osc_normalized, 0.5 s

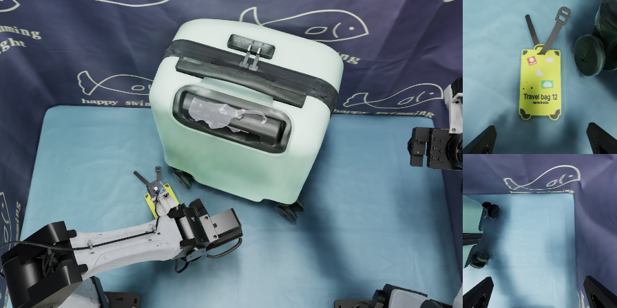R 274 -353 304, 46 1 -89, -1 -100 -2, 95. L 185 146 70, 46 30 -83, 55 -84 1, 91. Camera -79 10 1061, 40 1 -92, 3 -100 0

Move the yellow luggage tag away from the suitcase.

[0.000, 0.000, 0.000, 0.000, 0.000, 0.000, -1.00, -0.002, -0.046, -0.045, 0.008, -0.013, 0.035, -0.89]
